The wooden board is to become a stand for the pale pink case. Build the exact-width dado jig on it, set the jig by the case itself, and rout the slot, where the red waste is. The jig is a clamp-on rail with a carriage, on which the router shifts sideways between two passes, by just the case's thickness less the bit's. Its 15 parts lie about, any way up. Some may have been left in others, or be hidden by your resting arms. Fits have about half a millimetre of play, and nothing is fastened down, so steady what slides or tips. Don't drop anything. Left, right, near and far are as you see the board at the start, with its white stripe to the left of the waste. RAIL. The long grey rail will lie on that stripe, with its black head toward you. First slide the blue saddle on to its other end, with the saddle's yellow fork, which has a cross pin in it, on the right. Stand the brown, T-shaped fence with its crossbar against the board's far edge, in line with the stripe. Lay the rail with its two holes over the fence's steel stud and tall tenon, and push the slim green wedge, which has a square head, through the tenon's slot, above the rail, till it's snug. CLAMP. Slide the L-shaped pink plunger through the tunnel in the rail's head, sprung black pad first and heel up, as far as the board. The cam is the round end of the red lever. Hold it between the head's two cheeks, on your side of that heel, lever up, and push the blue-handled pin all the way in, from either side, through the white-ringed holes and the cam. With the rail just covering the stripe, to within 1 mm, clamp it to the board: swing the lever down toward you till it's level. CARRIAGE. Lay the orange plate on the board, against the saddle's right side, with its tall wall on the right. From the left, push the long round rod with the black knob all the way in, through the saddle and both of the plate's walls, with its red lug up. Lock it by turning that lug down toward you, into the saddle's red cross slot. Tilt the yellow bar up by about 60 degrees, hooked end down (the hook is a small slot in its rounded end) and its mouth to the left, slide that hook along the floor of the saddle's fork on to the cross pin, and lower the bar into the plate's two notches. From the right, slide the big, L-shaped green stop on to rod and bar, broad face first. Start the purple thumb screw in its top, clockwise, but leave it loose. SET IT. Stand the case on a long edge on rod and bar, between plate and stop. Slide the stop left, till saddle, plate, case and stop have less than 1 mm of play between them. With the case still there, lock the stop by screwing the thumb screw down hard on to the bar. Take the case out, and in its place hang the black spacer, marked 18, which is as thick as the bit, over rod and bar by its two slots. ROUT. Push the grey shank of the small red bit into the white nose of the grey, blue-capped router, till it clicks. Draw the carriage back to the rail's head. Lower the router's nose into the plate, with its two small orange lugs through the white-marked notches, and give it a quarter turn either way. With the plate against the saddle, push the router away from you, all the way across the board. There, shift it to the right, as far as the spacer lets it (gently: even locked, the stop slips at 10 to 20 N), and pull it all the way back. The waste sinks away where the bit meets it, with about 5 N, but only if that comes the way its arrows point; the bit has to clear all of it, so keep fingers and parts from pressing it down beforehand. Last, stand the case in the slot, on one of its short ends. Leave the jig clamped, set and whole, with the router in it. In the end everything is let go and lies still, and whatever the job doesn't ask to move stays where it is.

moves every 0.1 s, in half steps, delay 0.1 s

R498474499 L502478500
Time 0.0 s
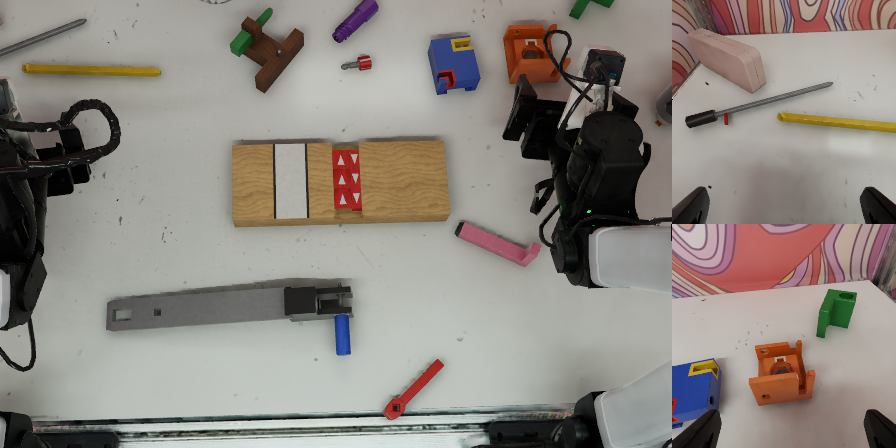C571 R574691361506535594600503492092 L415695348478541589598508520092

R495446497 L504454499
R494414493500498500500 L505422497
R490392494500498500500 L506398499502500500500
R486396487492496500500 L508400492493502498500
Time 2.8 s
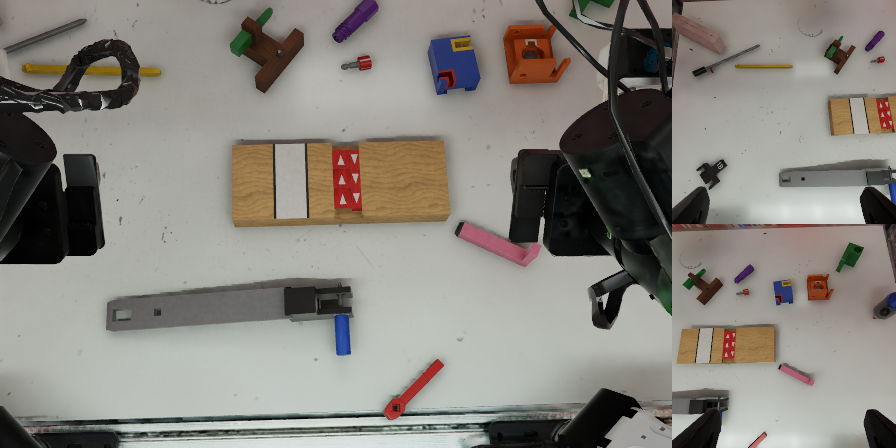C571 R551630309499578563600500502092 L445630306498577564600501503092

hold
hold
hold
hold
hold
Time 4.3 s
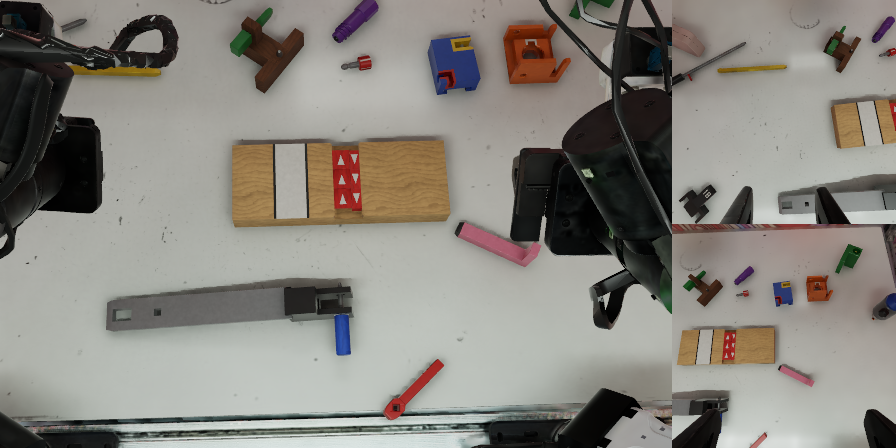C571 R552629309499578563600500502092 L448647321502581559600501494037

L578596623510546489500
L578594625514546488500
L576594625518546487500
L574594624520546489500
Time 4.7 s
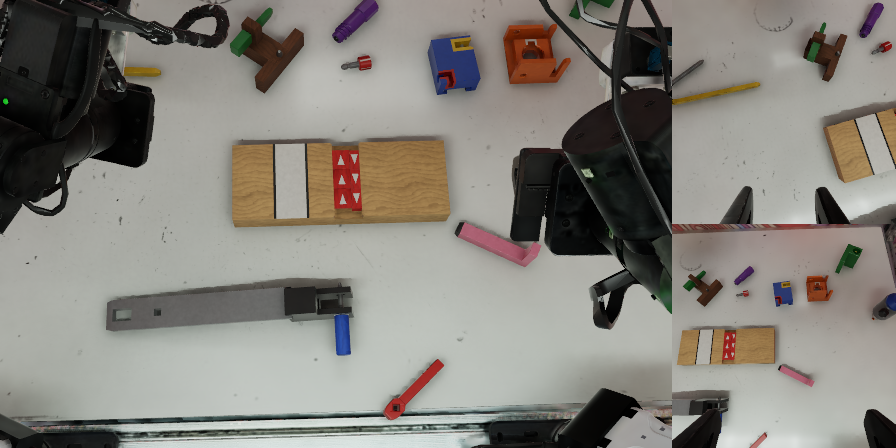C571 R552629309499578563600500502092 L455664339514581557598499478037

L574592624522546488500
L574590624524546490500
L573590620526544489500
L570588619529544491500
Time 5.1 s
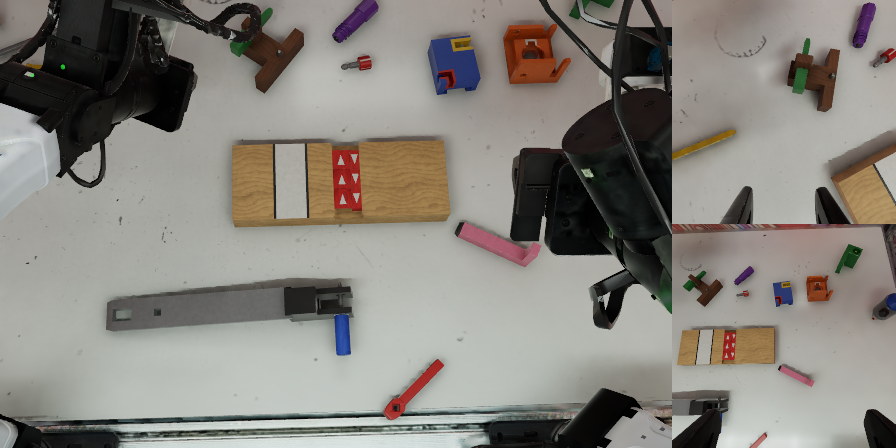C571 R552629309499578563600500502092 L463682357525578557592499461037

L556548587526534489500
L543504557524524490500
L532472531520516491500
L526468522517512492500
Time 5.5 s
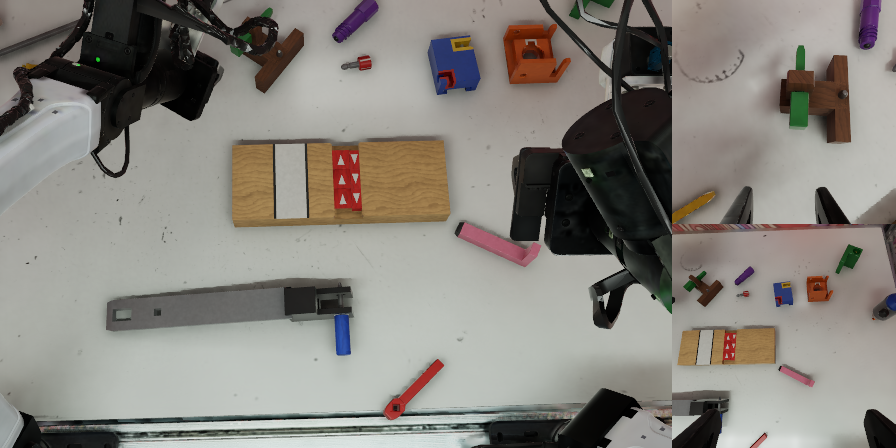C571 R551629309499578563600500502092 L468694368533575558587500450037

L522480513511510493500
L518486506507508494500
L516490504505506495500
L511494501503504495500
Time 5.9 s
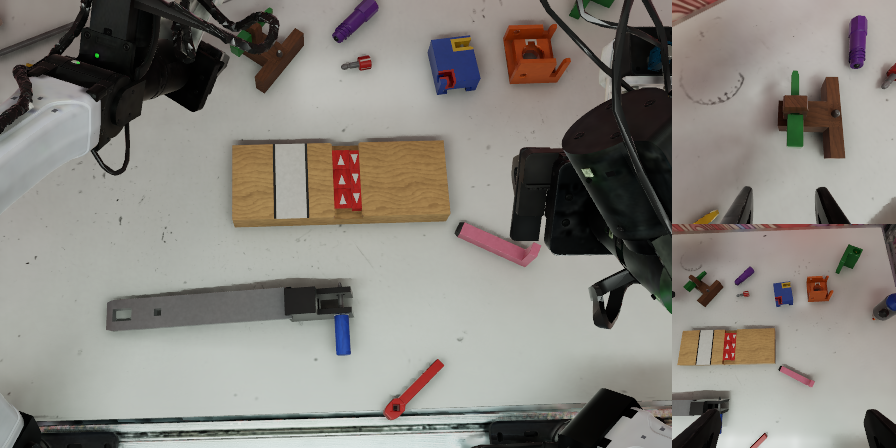C571 R551629309499578563600500502092 L470691370537571560585501447037

L508498500
L504502499
L501504498
L500506498
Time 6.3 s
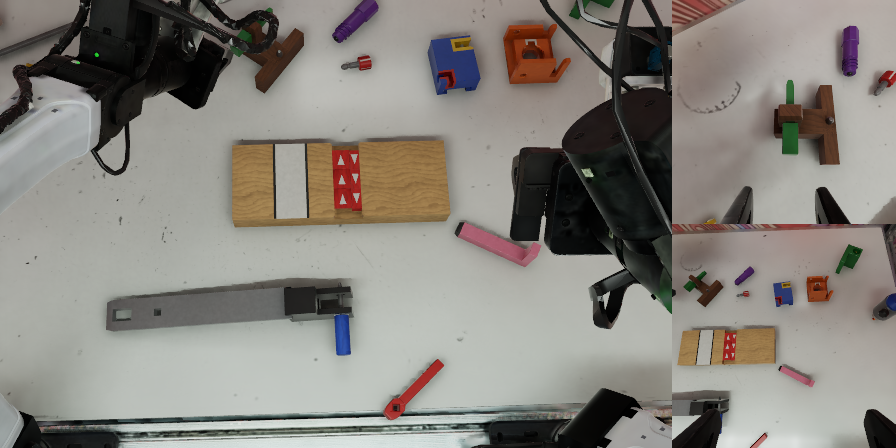C571 R551629309499578563600500502092 L471690370539569561584500446037

L500506498
L500506498
L500506498
L498506499
L498506499
L498506499
L511516503497502503500
L523528511
L526538520
L526538522499502502500
L518528524
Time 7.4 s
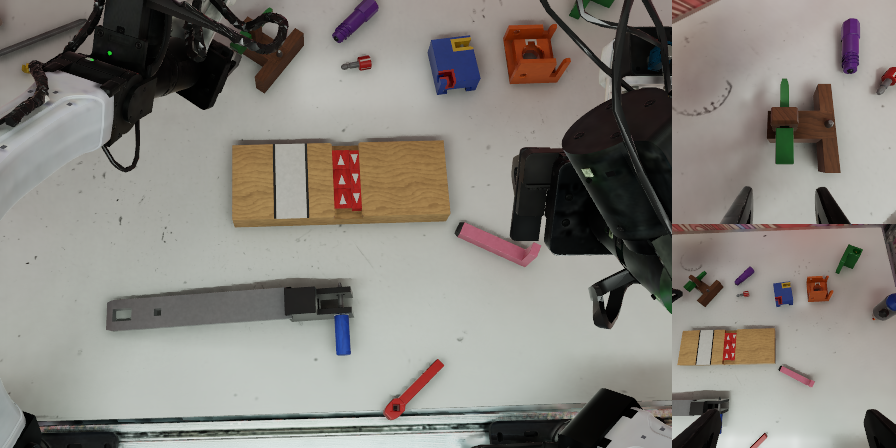C571 R551629309499578563600500502092 L473695372539571559583500445037

L512510522
L510504522
L509504520
L509508520
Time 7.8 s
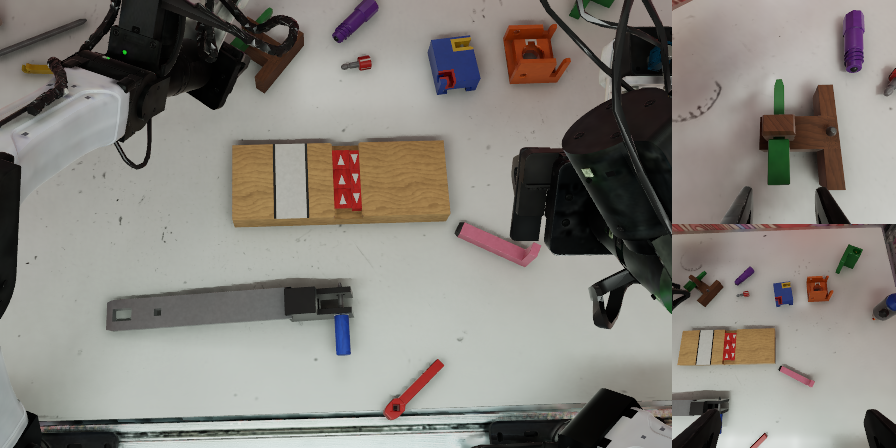C571 R551629309499578563600500502092 L475698374540571558583500444037

L509512518
L507512519
L509512518
L506508515
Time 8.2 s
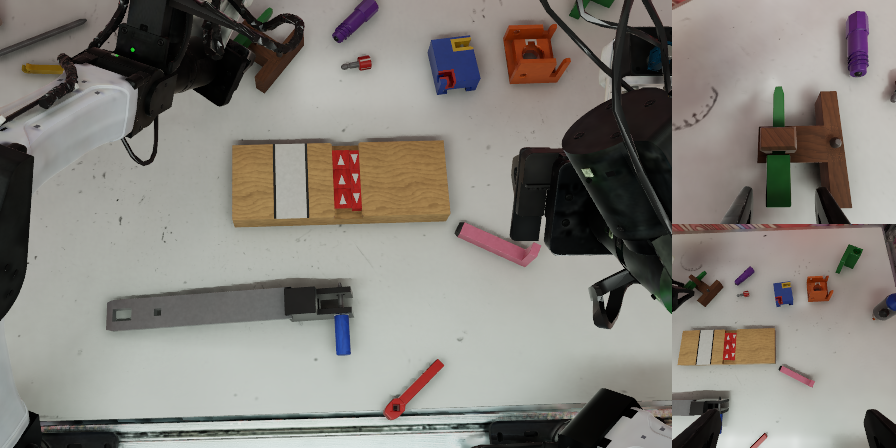C571 R551629309499578563600500502092 L477700376540571558583500444037

L503504512
L502500508
L500498508
L500500508
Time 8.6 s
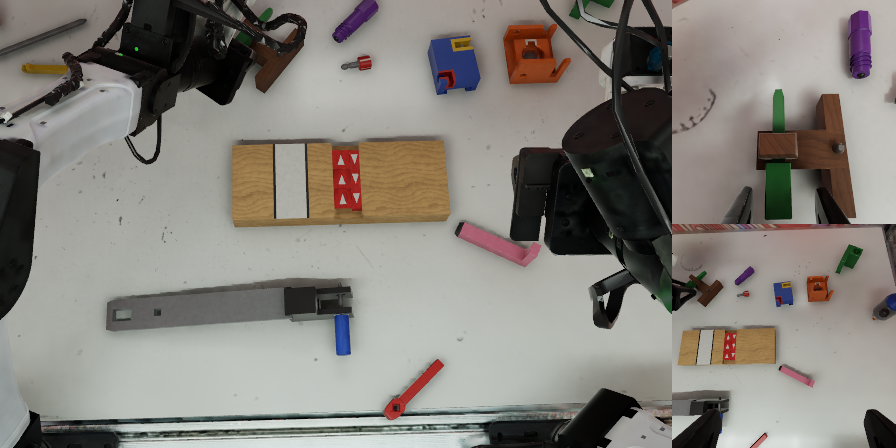C571 R551629309499578563600500502092 L477701377540571558583500444037

L500500508
L501500506
hold
hold
hold
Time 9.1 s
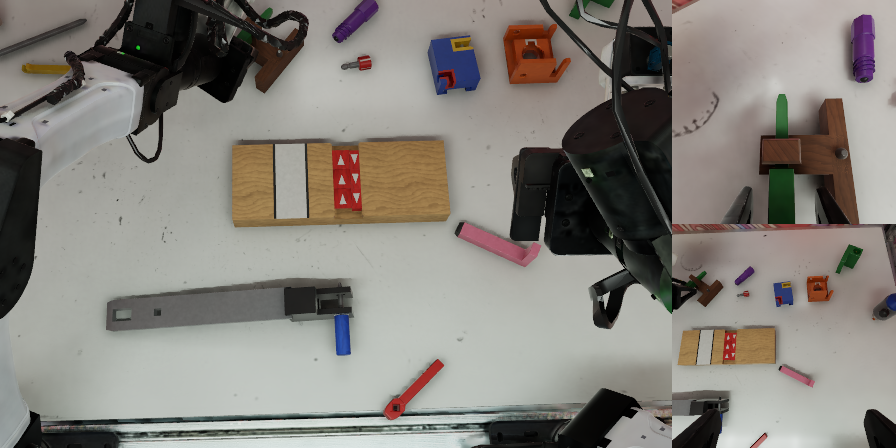C571 R551629309499578563600500502092 L477701377539570559583501444037

hold
hold
L500500500500500500464
L500500500500500500464
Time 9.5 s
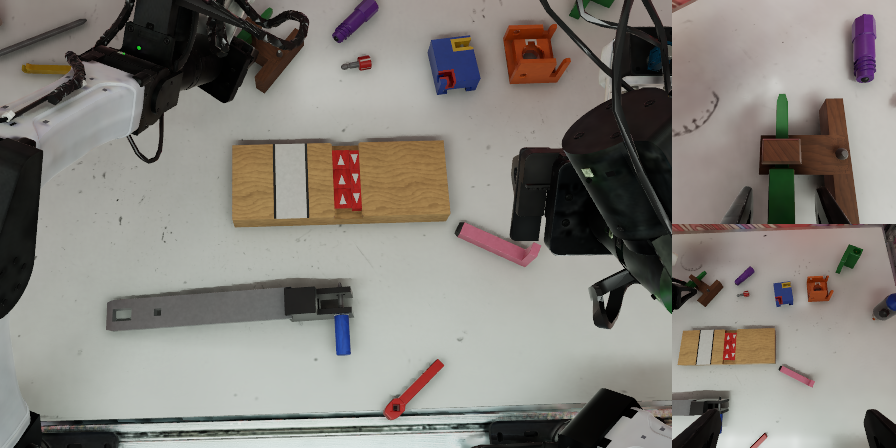C571 R551629309499578563600500502092 L477701378539570559583501445026

L500500500500500500485
L500500500500502500488
L500500500500502500488
L500500500500502500488
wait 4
L494500493
L485500489500500500490
L481500480
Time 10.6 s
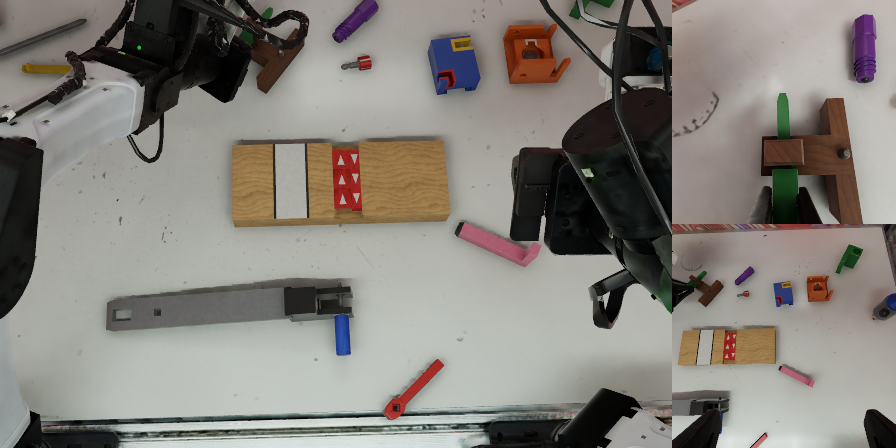C571 R551629309499578563600500502092 L477701378539570559583500445013

L476500471
L470500460
L464500453
L464500453
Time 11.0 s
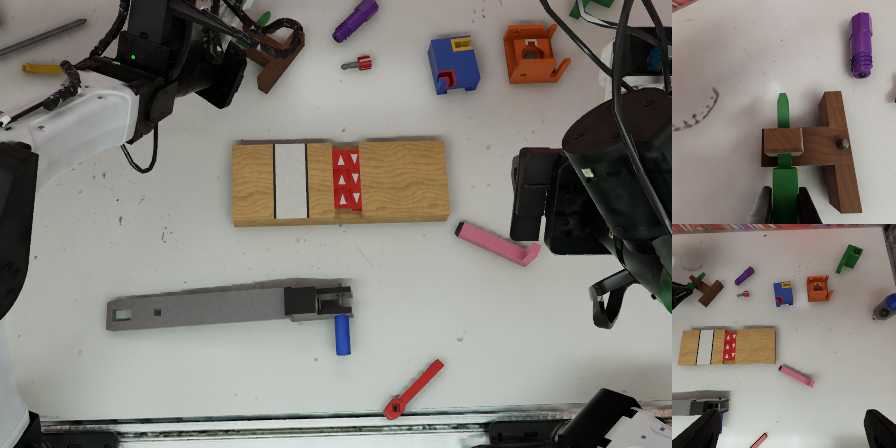C571 R551629309499578563600500502092 L476701375540569560583500444013

L467498457
L470498460
L476498469
L477498473
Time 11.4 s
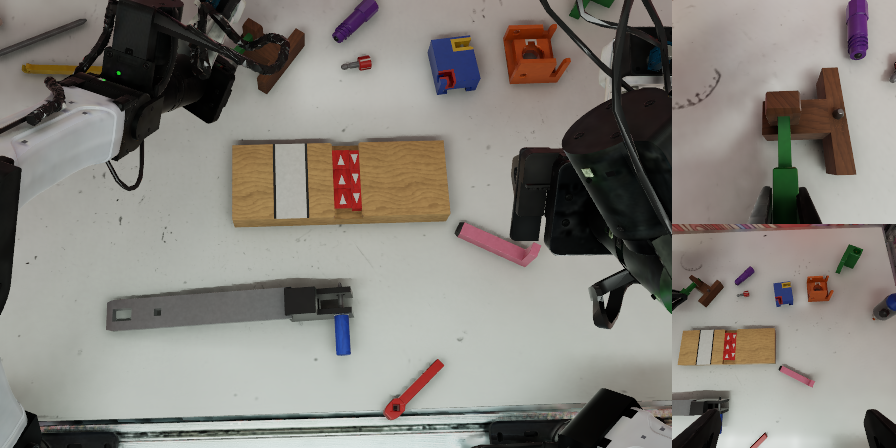C571 R551629309499578563600500502092 L473701371540569560583500444013

L477498473
L474496469
L473496467
L476496471
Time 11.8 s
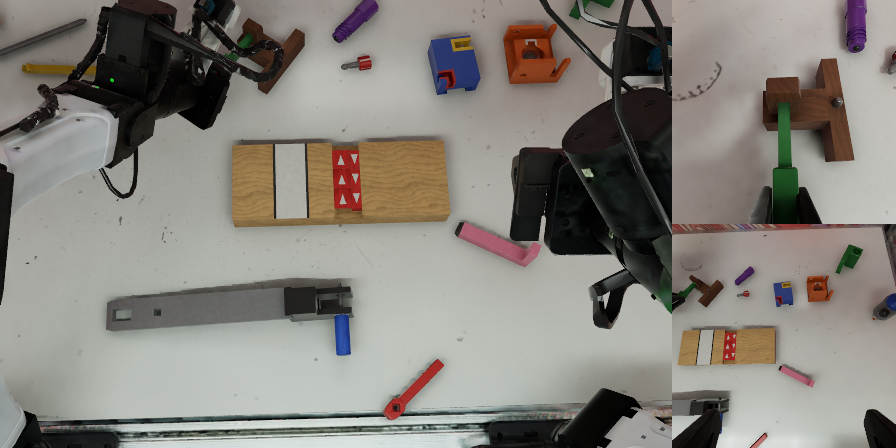C571 R551629309499578563600500502092 L472701369540569560583500444013

L480496476
L483496480
L485496481
L486496483
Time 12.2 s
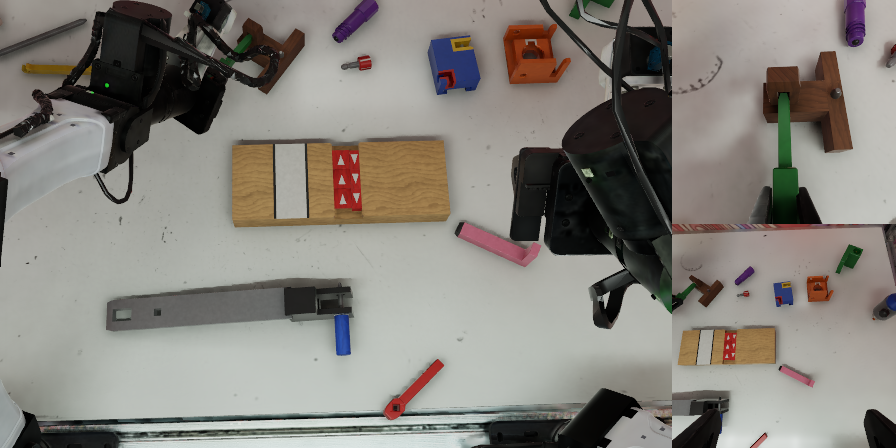C571 R551629309499578563600500502092 L471701368540570560583500444013

L486496483
L486496483
L486496487
L492494494
L498492499
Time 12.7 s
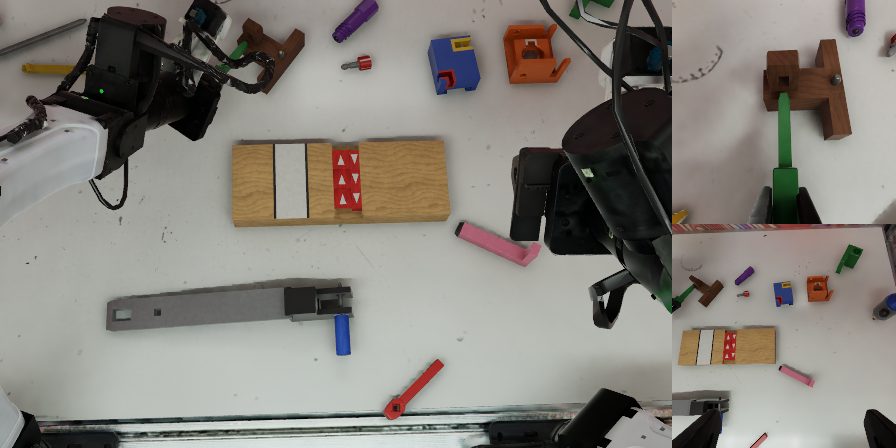C571 R551629309499578563600500502092 L469701366539571559583500444013

L500496500
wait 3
L493490496
L485478489499502502490
L458470471494512508490
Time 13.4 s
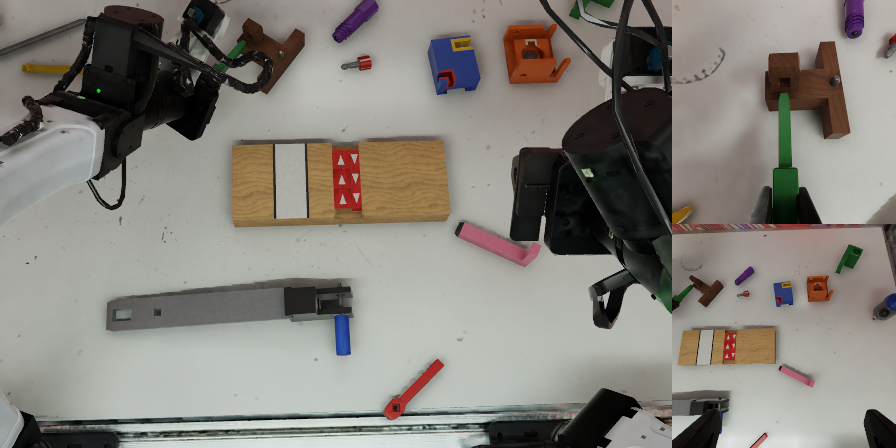C571 R551629309499578563600500502092 L469700365539571559583500444013

L433468455491524513490
L409482432487538514490
L398502412484550512490
L398528395484558504490
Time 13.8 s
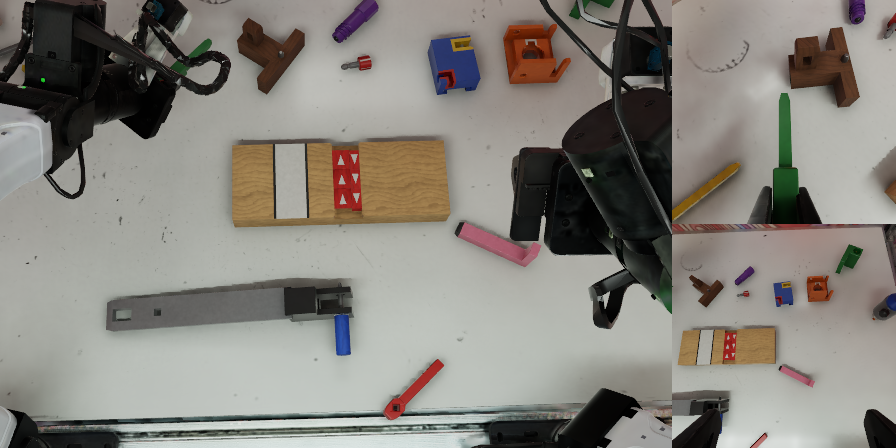C571 R551629309499578563600500502092 L459693362539572557580504440013

L404542388488564495490
L422566393495558487490
L439580404502550483490
L480560435504540483490
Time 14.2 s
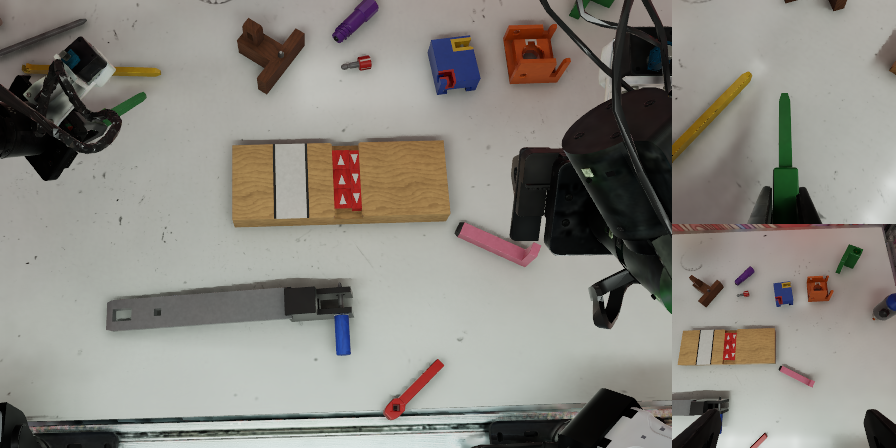C571 R551629309499578563600500502092 L435699347548576543565502424013

L507536463502530485490
L523512486501520489490
L525504492500514490490
L520506491496508491490
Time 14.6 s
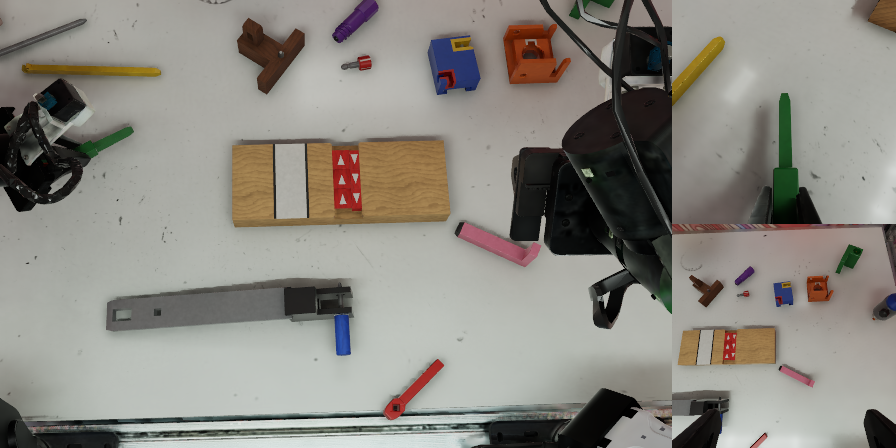C571 R551629309499578563600500502092 L431705342555574539556502417013

L518508491496506491490
L517508492494504491490
L511508495494502493490
L505504497
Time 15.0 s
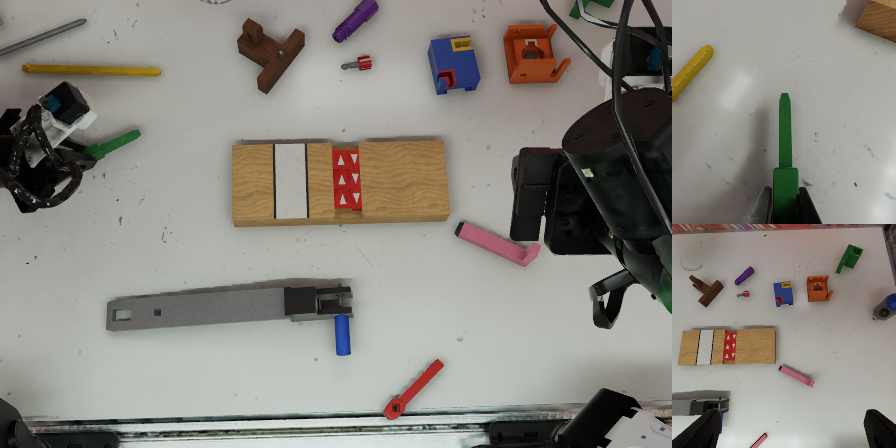C571 R551629309499578563600500502092 L434705341559572537554500416013

hold
hold
L499498502
L497498505
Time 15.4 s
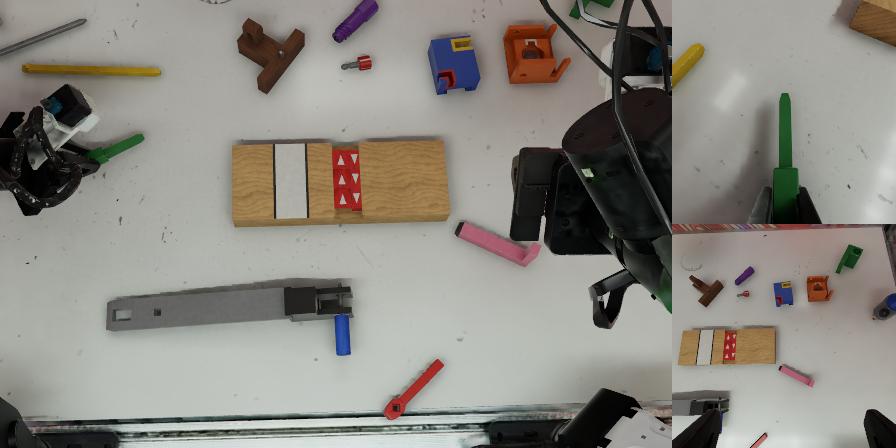C571 R551629309499578563600500502092 L434706341560572536553498415013

L497498505
L497498505
L497498503
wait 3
L502508501
L502516501
L502520501
L504522501
L504522499
L503526495
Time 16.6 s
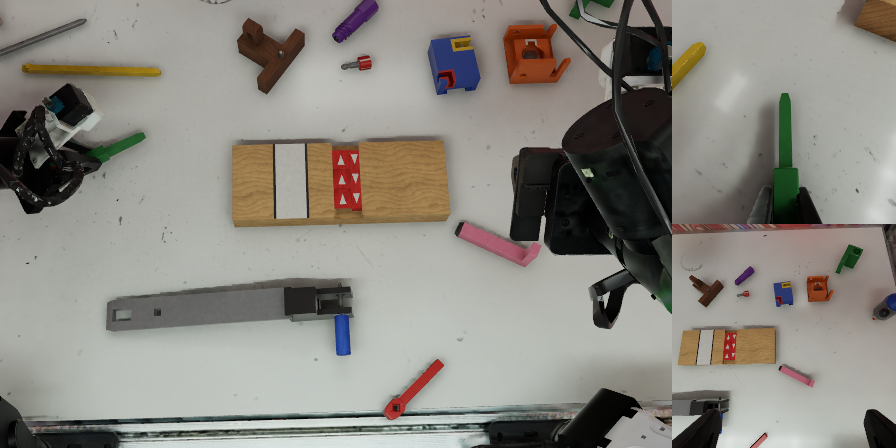C571 R551629309499578563600500502092 L434707342560571536553499415014

L501528494
L502526491
L502518491
L502514491
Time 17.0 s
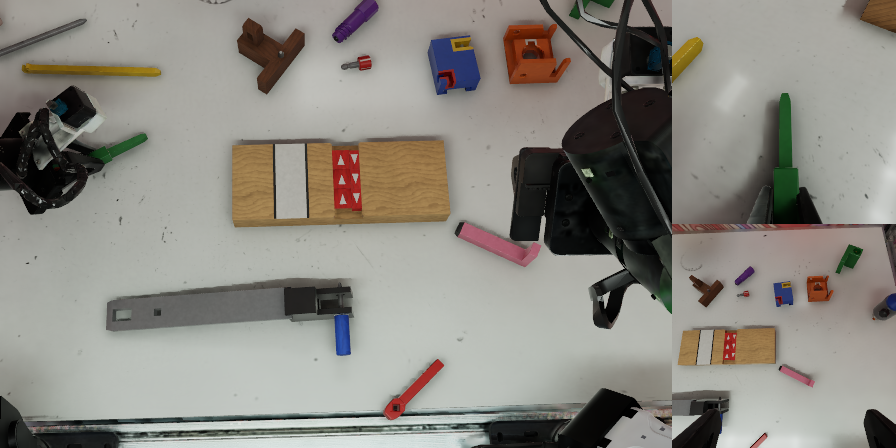C571 R551629309499578563600500502092 L434709342560571537553499415014

L502512491
L501512489
L501512489
L502510491
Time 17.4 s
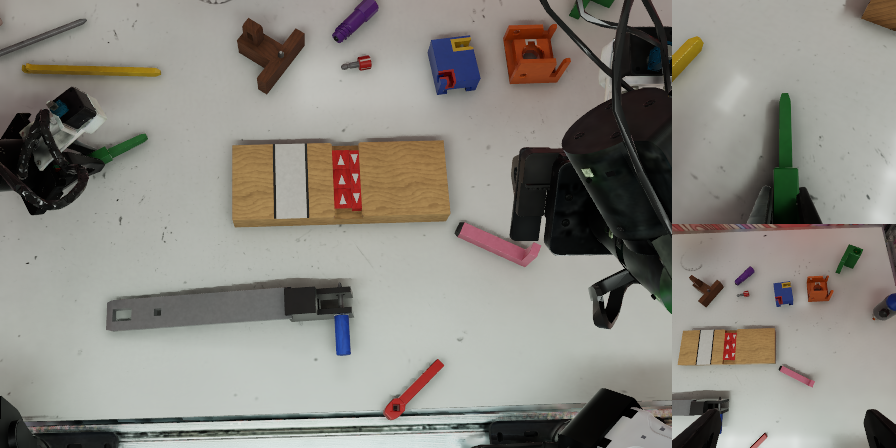C571 R551629309499578563600500502092 L434710342560571537553499415014

L501506496
L500504498
hold
hold
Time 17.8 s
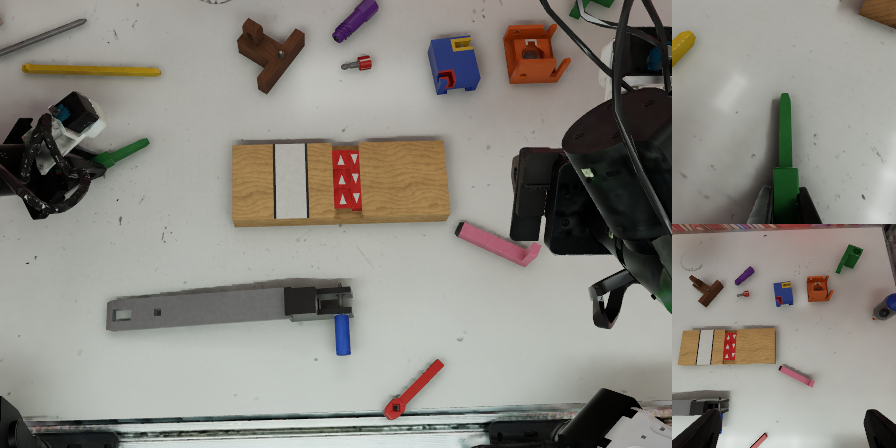C571 R551629309499578563600500502092 L435710341560571536553499415014

hold
L498502500500500502519
L498502499500500502519
L498502499500500502516
hold
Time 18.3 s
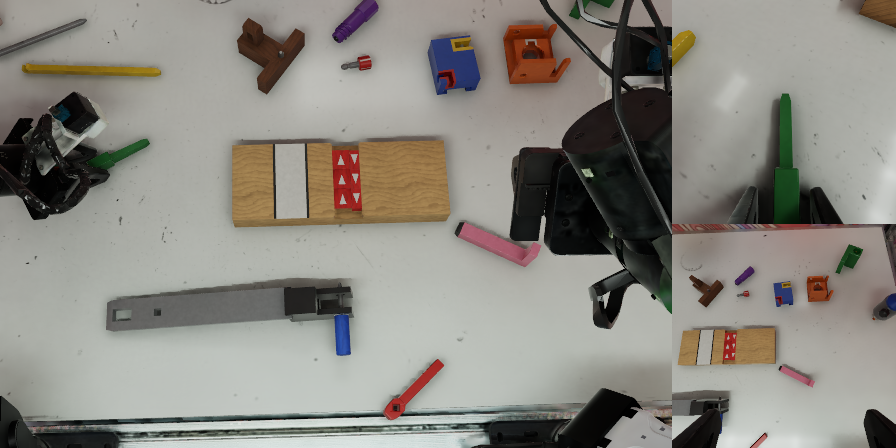C571 R551629309499578563600500502092 L435710341560571537553499415031

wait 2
L486488493
L472476486
L473454484498500500513
L471432484500500500513
L516404517499498506507
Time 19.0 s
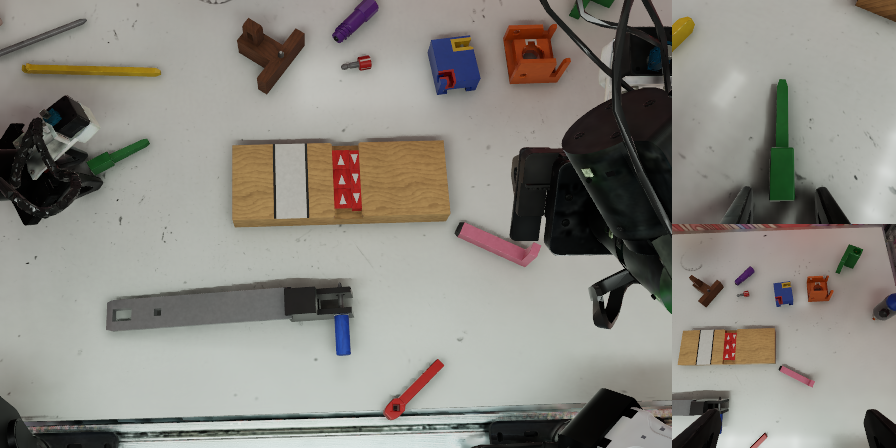C571 R551629309499578563600500502092 L432709338559572535554496416040

L556386544500496510500
L593396570497484513500
L608414580493472514500
L606440589494454508500
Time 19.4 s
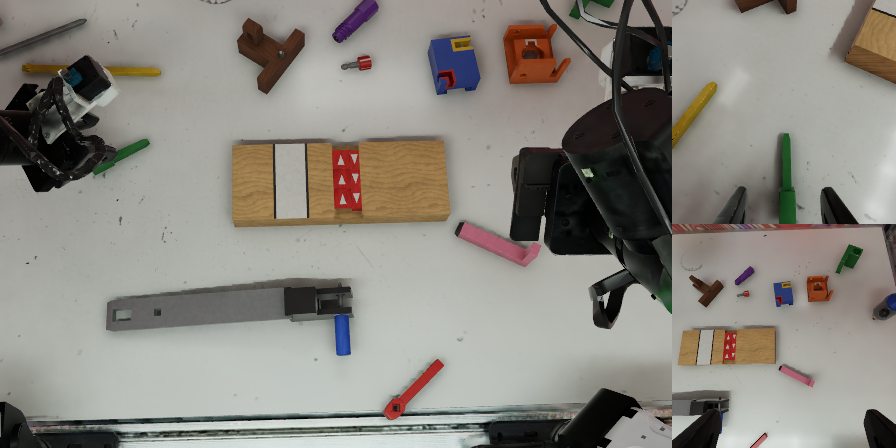C571 R551629309499578563600500502092 L442696345555576535553501415043

L599452601499442504500
L598470614505436495500
L600478622512436489500
L598488632516442482500
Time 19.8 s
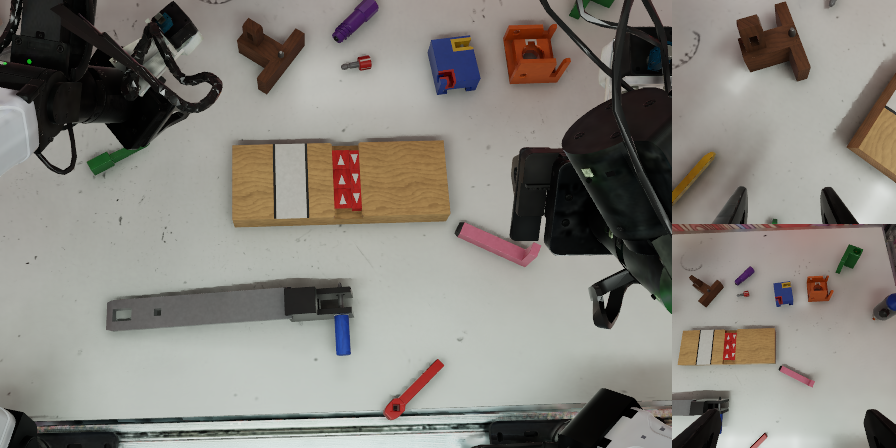C571 R551629309499578563600500502092 L462692356545579542568501426043

L598490639521448478500
L562480610520460481500
L529468575517472486500
L504456549516482490500
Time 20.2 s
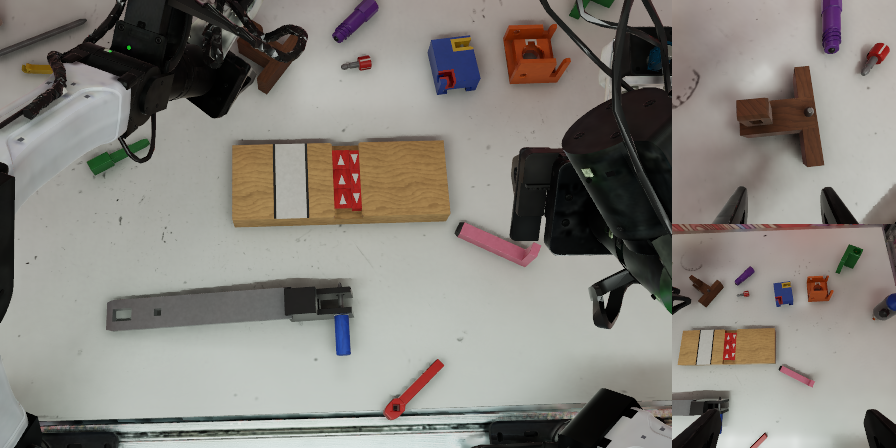C571 R551629309499578563600500502092 L477698369539576551580499440043

L500452543517488492500
L501456537515492494500
L500458533515494494500
L501464529513496495500
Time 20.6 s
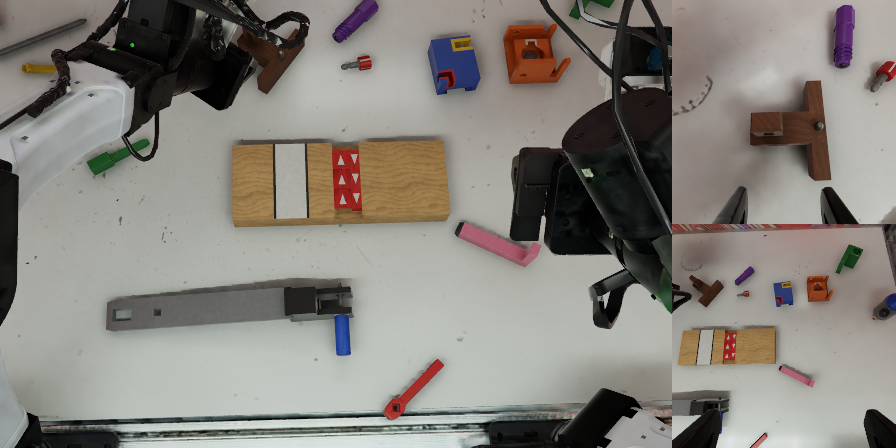C571 R551629309499578563600500502092 L477696372538574555583499444043

L500478516507498496500
L500488508
L500492502
hold
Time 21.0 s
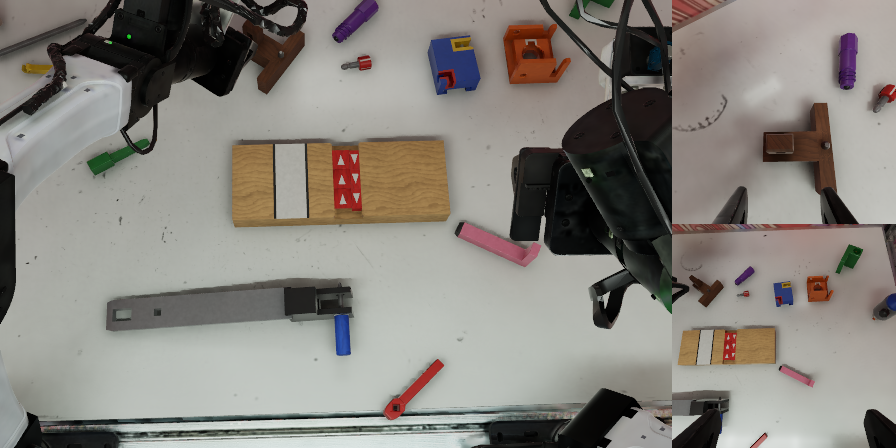C571 R551629309499578563600500502092 L477692375539571559584499446043

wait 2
L506510507
L513522518
L517532527500500500500
L519546526
L517550520
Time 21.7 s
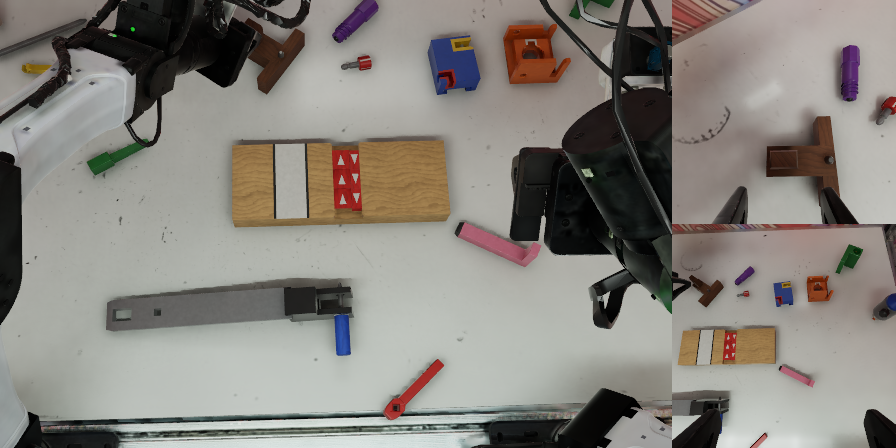C571 R551629309499578563600500502092 L478692378539569560584500446043

L513538511
L513528511
L515524511
L515528513
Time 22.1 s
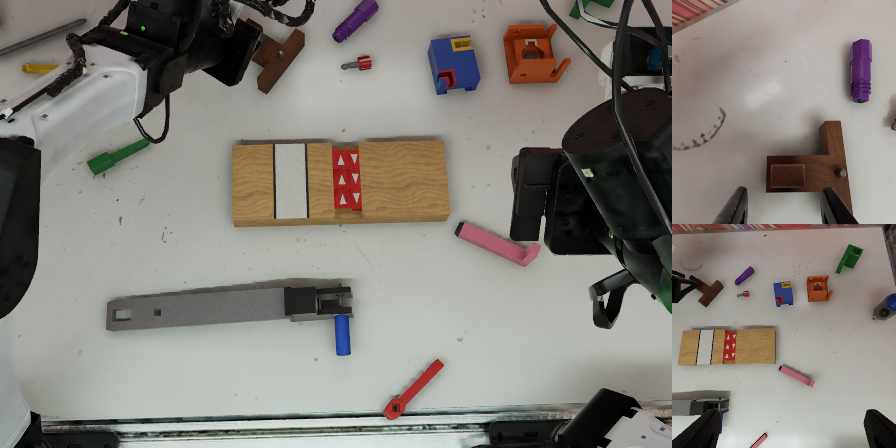C571 R551629309499578563600500502092 L479696381539570560584499446043

L515534509
L514536507
L514536507
L512528505
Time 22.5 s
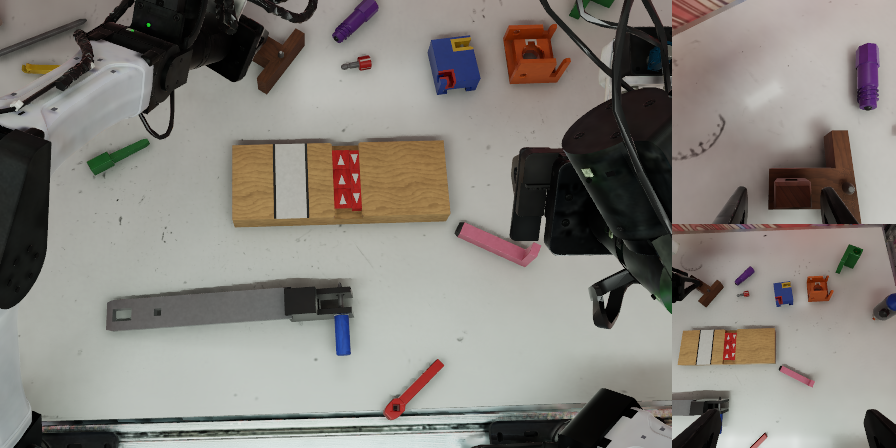C571 R551629309499578563600500502092 L480698383539570560585500447043

L509524502
L508522498
L508520498
L507522496
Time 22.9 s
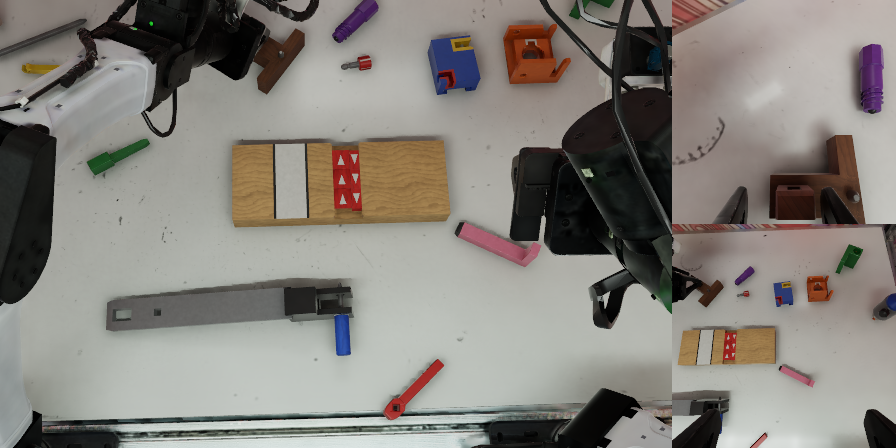C571 R551629309499578563600500502092 L480699384538570561585500447043

L507520496
L505514495
L503506497
hold
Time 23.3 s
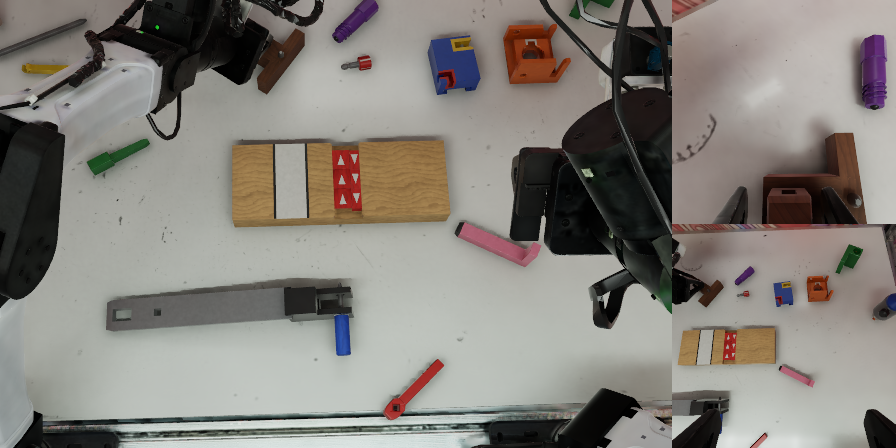C571 R551629309499578563600500502092 L481701384538571559584499446043

hold
L500500500500498500460
L500500500500498500460
L500500498500498500478
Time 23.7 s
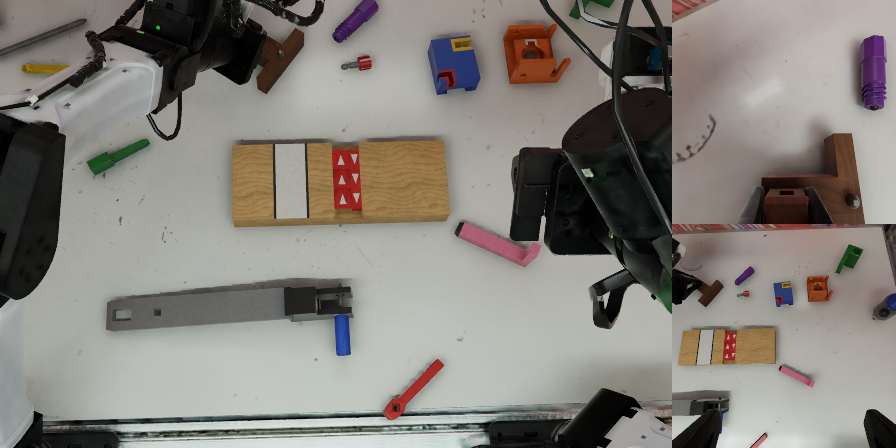C571 R551629309499578563600500502092 L481701384538571560585499447022

L500500498500500500480
L500500498500500500480
L500500498500500500480
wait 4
L500488498
L498478499
L507462486499514504490
L514448474496526507490
L522446455493554512490
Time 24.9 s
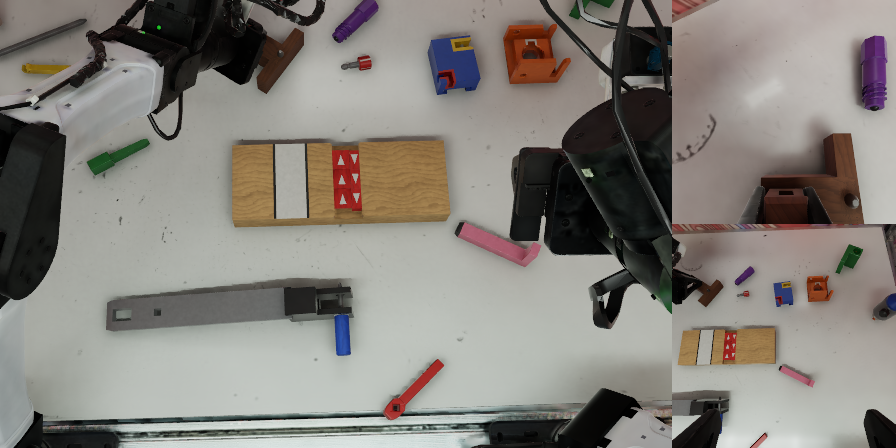C571 R551629309499578563600500502092 L481701383538571559584500446022

L529446441491578515490
L536452429494596510490
L540462418497606503490
L538488404497610495490
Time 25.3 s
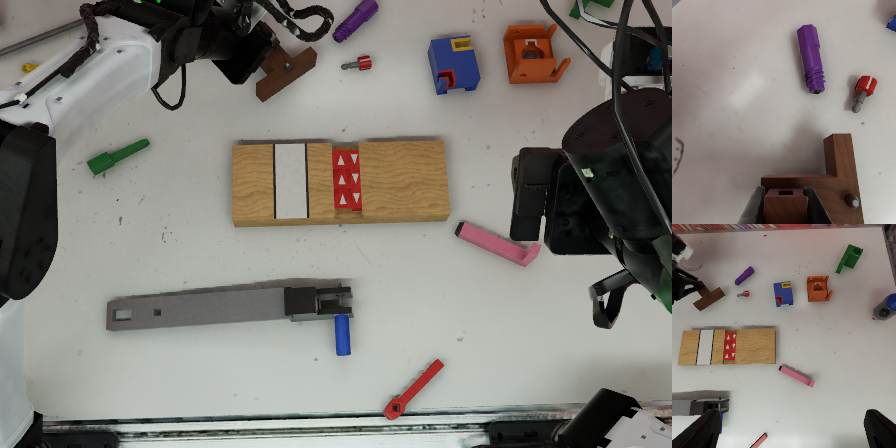C571 R551629309499578563600500502092 L487696378550576542562503422022

L539512392495612489490
L538534394493592487490
L534542397492570485490
L525522424493544487490
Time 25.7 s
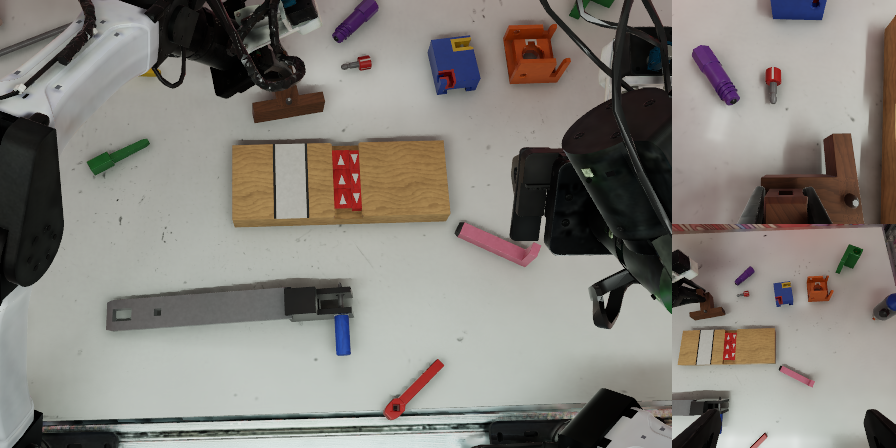C571 R551629309499578563600500502092 L493697367565574516521502402022

L516508447493528489490
L511494469496518491490
L508494475494512493490
L506496476492510494490
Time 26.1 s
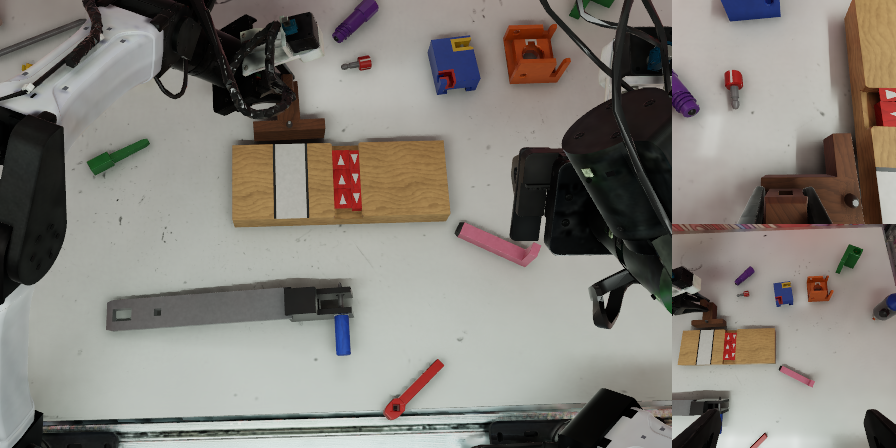C571 R551629309499578563600500502092 L494700362568573508510502401022

L504496476492508494490
L503496481492508494490
L502498485493504498490
L500500490
